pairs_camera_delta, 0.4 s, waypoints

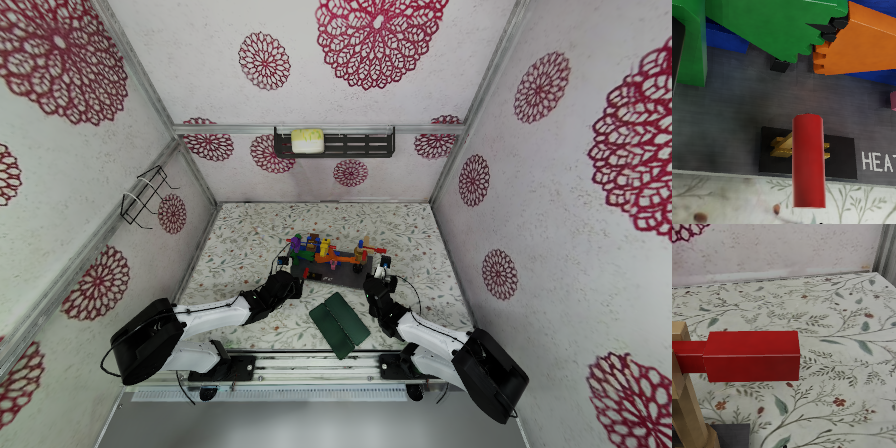R 165 148 830, 22 -59 78, 98 16 -15, 0. L -144 215 873, 33 -13 94, 94 -8 -34, 28. Camera 887, 0 -64 -77

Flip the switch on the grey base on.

R: position x=-4 y=-16 z=+8 rotation rx=+1.4 ry=-1.8 rz=-0.9 | L: position x=+15 y=-9 z=+12 rotation rx=+0.3 ry=+1.9 rz=-0.2 grip=-1
